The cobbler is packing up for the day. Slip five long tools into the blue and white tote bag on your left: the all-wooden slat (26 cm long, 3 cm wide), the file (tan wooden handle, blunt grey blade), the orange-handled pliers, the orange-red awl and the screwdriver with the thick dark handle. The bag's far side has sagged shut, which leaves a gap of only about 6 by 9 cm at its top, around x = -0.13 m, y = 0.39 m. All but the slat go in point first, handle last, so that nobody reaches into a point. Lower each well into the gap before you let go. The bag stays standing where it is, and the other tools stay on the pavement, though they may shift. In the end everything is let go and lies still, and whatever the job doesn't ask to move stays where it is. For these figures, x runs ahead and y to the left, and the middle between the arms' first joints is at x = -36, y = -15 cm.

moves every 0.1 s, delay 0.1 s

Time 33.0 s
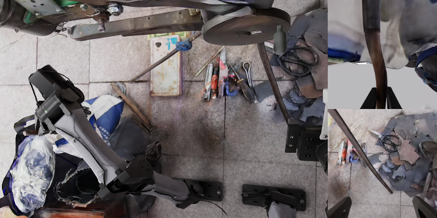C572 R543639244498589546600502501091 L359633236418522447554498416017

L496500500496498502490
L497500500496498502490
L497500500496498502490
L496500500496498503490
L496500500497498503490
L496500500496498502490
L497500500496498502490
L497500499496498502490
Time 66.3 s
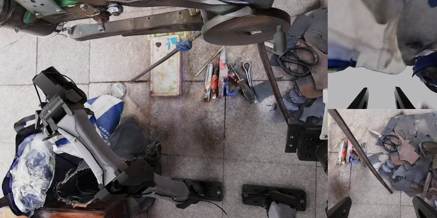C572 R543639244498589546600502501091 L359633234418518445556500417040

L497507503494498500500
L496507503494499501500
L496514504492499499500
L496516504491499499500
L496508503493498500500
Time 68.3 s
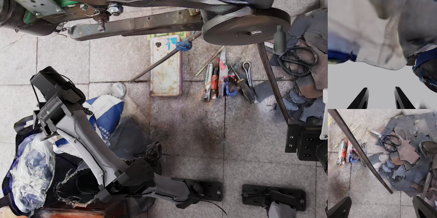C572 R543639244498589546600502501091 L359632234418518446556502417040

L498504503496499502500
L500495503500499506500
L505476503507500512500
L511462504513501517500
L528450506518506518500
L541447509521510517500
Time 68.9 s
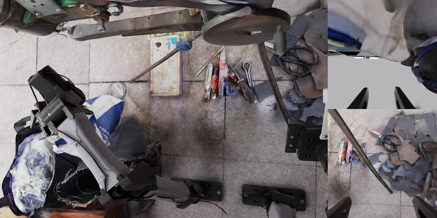C572 R543639244498589546600502501091 L363624235415516450552518416040

L556468514515517507505
L563490520509523498505
L563519524501528490500
L560535526497529485500
L557544526494530483500
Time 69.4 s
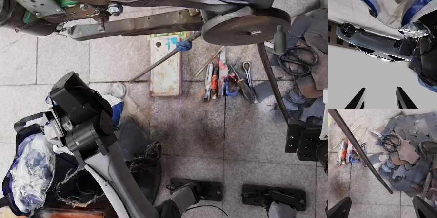C572 R543639244498589546600502501091 L391616239404522482524530408044

L557546525493530482500
L559551522491530481500
L561552520490531481500
L563554519490531481500
L565555518491531481500
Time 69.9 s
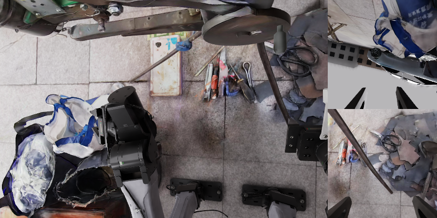C572 R543639244498589546600502501091 L417630246412542520490524404044

L566554517492531481500
L567554516493531480500
L569554516495531480500
L570553517496531479500
L573551519499531479500
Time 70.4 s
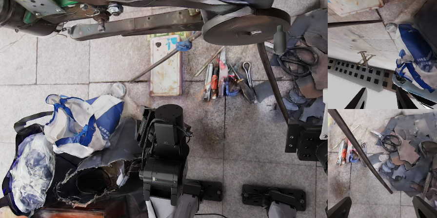C572 R543639244498589546600502501091 L444647248439564548457525413044

L574548521501530478500
L577547521502530477500
L578545522503530476500
L579544522503529475500
L580543522503529474500
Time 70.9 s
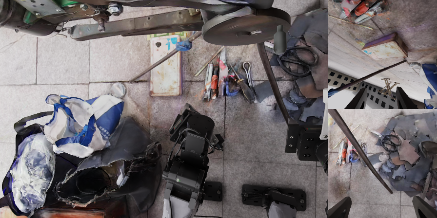C572 R543639244498589546600502501091 L471665251480576561437538432044

L580543522503528474500
L581545522502527475500
L578552523498524479500
L574557524496522483500
L559554522495516489500
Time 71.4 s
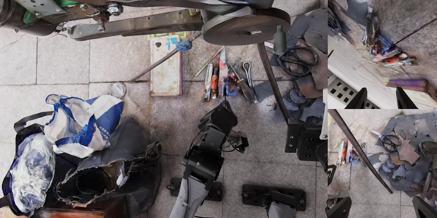C572 R543639244498589546600502501091 L497683255518580558430551450044

L546549520495511494500
L529531515498507496500
L518517511500504496500
L512505510502502496500
L509504508502501497500
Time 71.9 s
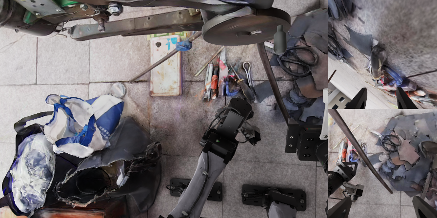C572 R543639244498589546600502501091 L506694258525582551428551453044

L508505506501501497500
L508506506
L507506506
L507507505
L507507505
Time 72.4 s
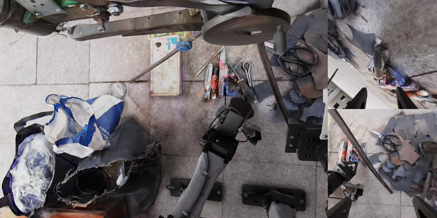C572 R543639244498589546600502501091 L507694258525581552428552454044

L507507505
L507507505
L507507505
L506507503
L504505502
L502502501
L501502500
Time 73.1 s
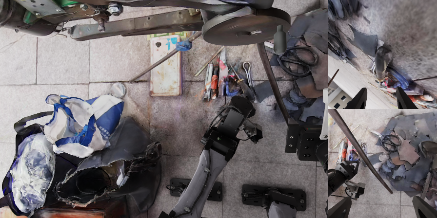C572 R543639244498589546600502501091 L508695259527581552429553455044

L501503500
L500503499
L500503499
L500503499
L500503499
L500503499
L500503499
L500503499
L507515502497502502500
L514527505495503503500
L515530507493503504500
L514524509495502503500
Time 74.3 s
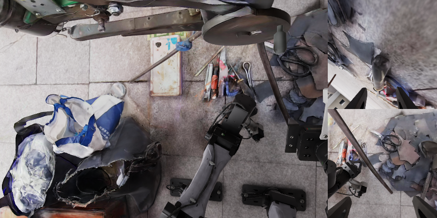C572 R543639244498589546600502501091 L511704260526585546426548453044

L510513510498501502500
L507510508498501501500
L504507505
L502506504
L501505501499500501460
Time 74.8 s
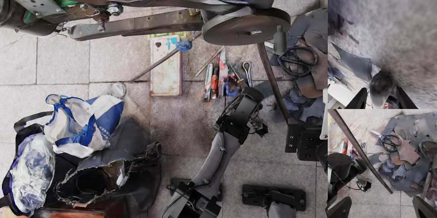C572 R543639244498589546600502501091 L514708262525586544425546453044

L500504500498500501460
L498504498498500502469
L498504498498500502469
L498504498498500502469
L494491494500499501490
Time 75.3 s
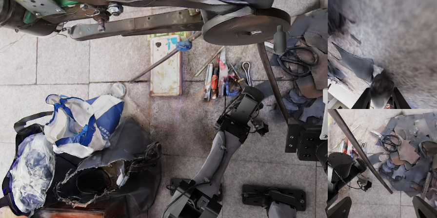C572 R543639244498589546600502501091 L515708263526586544425546453032

L490478491502499500490
L480464485503497499490
L471452480504495499490
L466451477504494499490
L463458476502493499490
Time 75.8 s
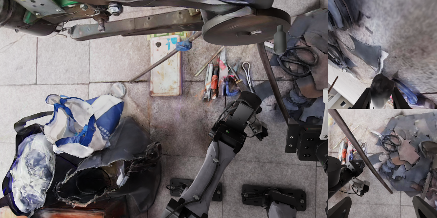C572 R543639244498589546600502501091 L511694260528581551428553456032

L464469475501493500490
L467475475500494501490
L476487480499496501490
L483496485498497502490
L488504488496498502490
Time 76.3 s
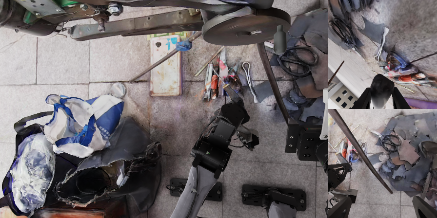C572 R543639244498589546600502501091 L503683256527578556432557454032

L490505490497498502490
L491503492498498502490
L491502493
L491501493
L491502493
L491501493
L491501493
L492501493
L492501493
L491501493
L491501493
L492501493
L487495494500495499490
L483490494500490496490
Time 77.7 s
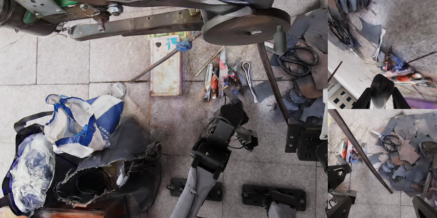C572 R543639244498589546600502501091 L503683255527579555432556453032

L476480495502484491490
L472473495504479487490
L467466495506474483490
L466464494507472480490
L464462495507470478490
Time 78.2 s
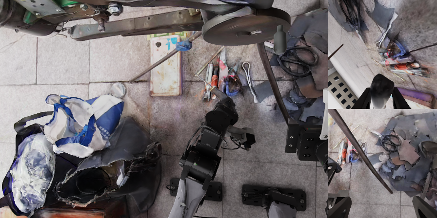C572 R543639244498589546600502501091 L494672256524570567456570444032

L463462495508470477490
L462462496509470477490
L461462495510470477490
L460460496512470477490
L459459496514470477490
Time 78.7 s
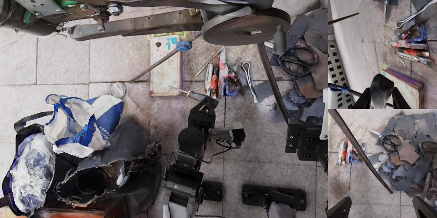C572 R543639244498589546600502501091 L481657256517555582499583444032

L458456497516469477490
L456452498518468477490
L454448498521468478490
L452443498523468478490
L450438496526468479490
